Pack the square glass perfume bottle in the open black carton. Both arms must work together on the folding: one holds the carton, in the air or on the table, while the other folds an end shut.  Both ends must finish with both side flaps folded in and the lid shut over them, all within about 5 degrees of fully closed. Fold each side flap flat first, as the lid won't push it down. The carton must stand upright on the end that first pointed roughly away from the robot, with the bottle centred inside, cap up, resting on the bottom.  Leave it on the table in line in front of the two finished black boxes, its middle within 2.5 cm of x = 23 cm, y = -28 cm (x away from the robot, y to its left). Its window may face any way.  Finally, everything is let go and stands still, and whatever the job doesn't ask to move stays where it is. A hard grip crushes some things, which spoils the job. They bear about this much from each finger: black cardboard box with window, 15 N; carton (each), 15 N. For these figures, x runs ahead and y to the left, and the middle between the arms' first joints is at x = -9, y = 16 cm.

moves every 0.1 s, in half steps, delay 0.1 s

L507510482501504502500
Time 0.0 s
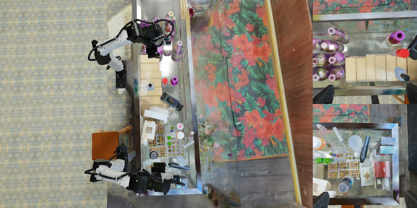C580 R515785205548588501506498400094 L504788381546589501505499400094

L511520464501508502500
L523540433501516504500
L530550416500518503500
L537554405501518502500
L543554403502516499500
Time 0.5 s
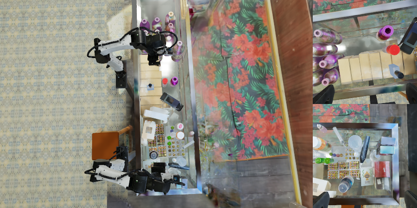C580 R515785205548588501506498400094 L506796369541591495491499400094

L549554404503514498500
L553560403502514499500
L555562402503514500500
L553562401502516499500
L553564401502516499500
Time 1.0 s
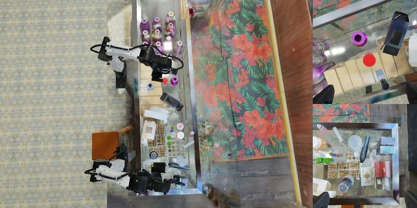C580 R515785205548588501506498400094 L513808347536593490474500404094

L549570401500518500500
L546578414501518502495
L541586425501518502495
L536592438500518500495
L531594445500520500500
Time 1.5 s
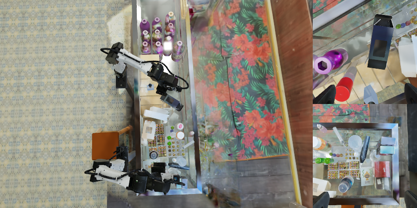C580 R515785205548588501506498400094 L520824329530594487460500408090

L527596450498522501500
L526596451497524500500
L522582459497520500500
L516566461494518499500
L512536469494514499500
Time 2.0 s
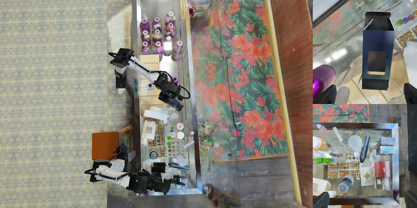C580 R515785205548588501506498400094 L524842323526596487451501413088

L508518477494510499500
L502510483494508499500
L498508487496506501500
L496510488497506502500
L493512490498506504500
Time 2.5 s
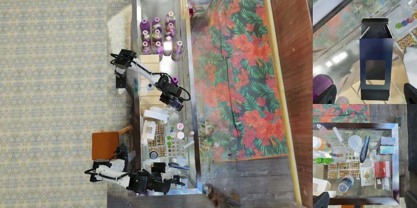C580 R515785205548588501506498400094 L526844321528595484448501414088

L493512490498504504500
L492510493
L495506496
hold
hold
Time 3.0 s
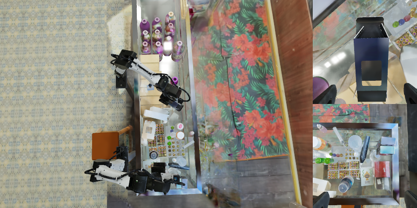C580 R515785205548588501506498400094 L525845319526595483446500416088

hold
L507518492499500498500
L515536484496498495500
L516552481
L515552484
L516532488498498497500
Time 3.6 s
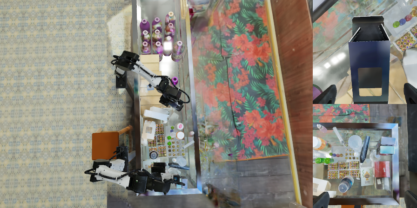C580 R515785205548588501506498400094 L526852318526595483445499416088

L519520489498496494495
L517516490498496494495
L516520491
L510518497
L508518501500496500495
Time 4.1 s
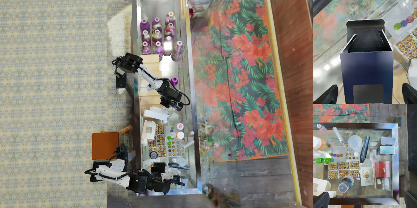C580 R515785205548588501506498400094 L528858316527595482445500417084

L507514502500496500495
L506516501501496502495
L506516501
L504516502
L506506501500496500495
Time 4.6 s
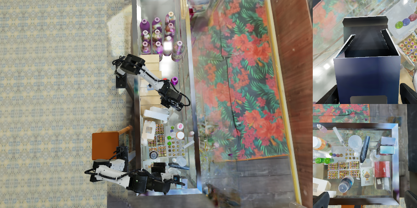C580 R515785205548588501506498400094 L528861315525595482445499417078

L506502501499496498495
L504500502500496500495
L504500502500496500495
L502500503500496500495
L502500503500496500495
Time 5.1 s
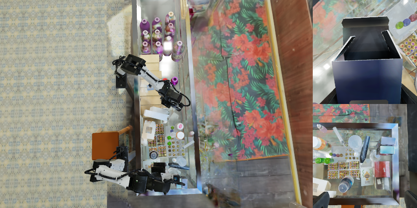C580 R515785205548588501506498400094 L528862315526595482445499417070

L504500502500496500495
L502500503500496500495
L502500503500496500495
L504498502502498499495
L503498500502498499495
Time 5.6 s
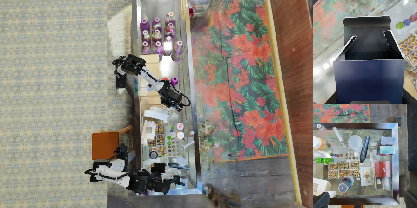C580 R515785205548588501506498400094 L528862315525595482446499416061

hold
L504498502
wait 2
L503498500500500500495
L503498500500500500508
hold
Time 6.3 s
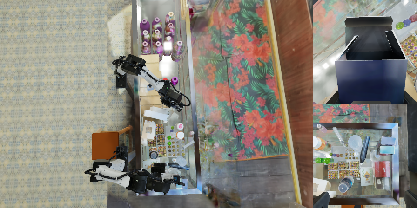C580 R515785205548588501506498400094 L528862315525595482446499416059

hold
hold
hold
hold
hold
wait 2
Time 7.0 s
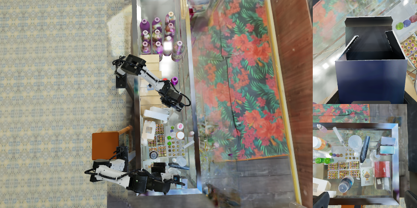C580 R515785205548588501506498400094 L528862315526595482446499416059

R503502520500492500500 L498474501
R504506539499484498500 L498452501
R509510576496468498489 L499410498499504498500
R514514599495460496489 L496376498495506496500
R517510617494452492485 L494362489477526489500
R521510622493450490490 L490360480459548481500
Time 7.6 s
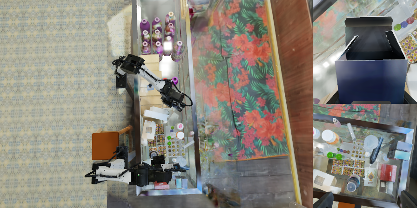C580 R515788219546588510525498403082 L530854314525595482445498416059

R523510622493448490486 L486388471441570477500
R527514624493448490491 L481418461431584474500
R533518625491448492486 L476440448423596470500
R532516628492446489490 L475444436418602466500
R532510631493444488486 L478434429411604461500
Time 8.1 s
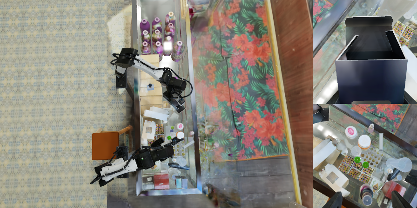C580 R517792246540588524559495420060 L530838312521580444419482444059

R533500632495444484491 L478438429409606461500
R536492635498442484487 L478436437413598463500
R532494638498442484491 L477426445415590463500
R527498637500442487490 L467428462427572472500
R520502635503442490494 L462438476440556482500
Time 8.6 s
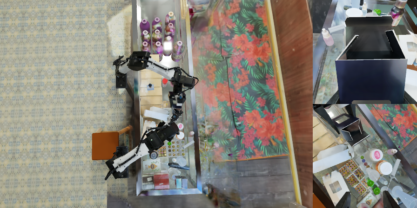C580 R522796271533589532584488446039 L532833301490547412401489505059

R515502621514450495500 L457454492456536495500
R511502609523458501500 L460462500470520503500
R506502588526468505505 L465466503479508508500
R506496578526476505505 L477470502483504510500
R501490559522482503500 L482472503484502509500
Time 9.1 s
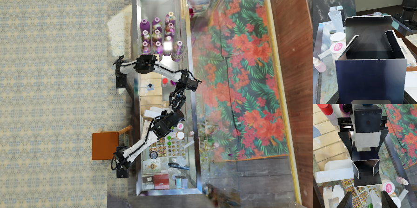C580 R525801289523587543594492468038 L529830299475534409404500526059

R499484543517486500500 L484474502487500510500
R497482530513490498500 L491478502489498508500
R499484526510492497500 L493484500490498507500
R498484524510492497500 L493488500495498506500
R498486521509492498500 L493494500
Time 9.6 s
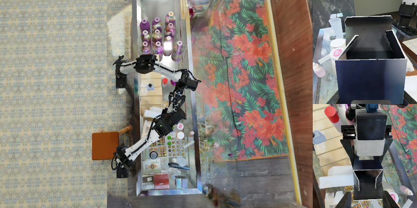C580 R525801293520585548596494471039 L528827299474528407404499527059

R499488518507494500500 L494498502
R501492512504496499500 L496496501
R500500507 L498496501
R500504503 L498494501
R500504500 L498494501
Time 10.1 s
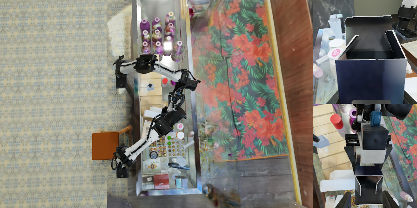C580 R525799296519583552596495474039 L527828299473526407404497527059

L500492500
L500492500
L503494500
hold
hold
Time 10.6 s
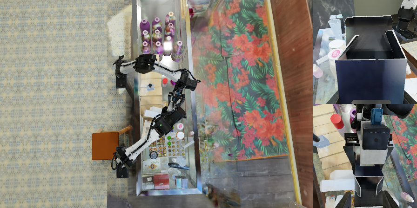C580 R525799296519583552596495474039 L527827299474526407404496526059

hold
hold
R503516500498500504511
R507532502495500506511
R509546506493500510509
R510554507491500512500
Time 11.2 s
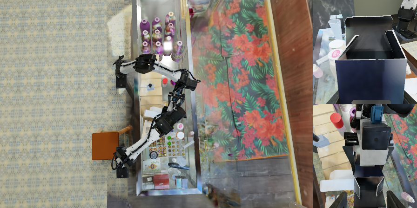C580 R525801296517584551596496474050 L527827299474526407404496526059

R509550506493500510500
R505542504493502508500
R504524502496502505500
R502518499
R499514498
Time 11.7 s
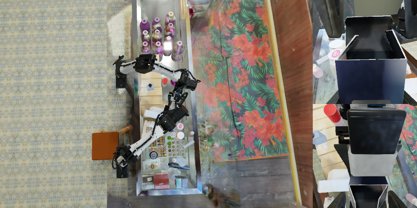C580 R527808298514587548597499474053 L527827299474526407404496526059

R499512498
R498512497498502504471
R498512497498500504471
R498512497498500504485
R499512496
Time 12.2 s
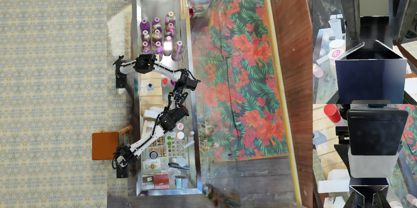C580 R527809298513587548597499474025 L527827299474527407404497526059

R499510496
R498508497
R499514498496500505500
R499522498495500506500
R500530500495500506491
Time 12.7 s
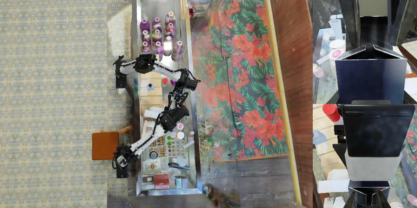C580 R527810298512587547597500474025 L527827299474527407404497526059

R500528500495500506491
R499518498496500505495
R499512498
R499508498 L499496498
R499508498 L499496498
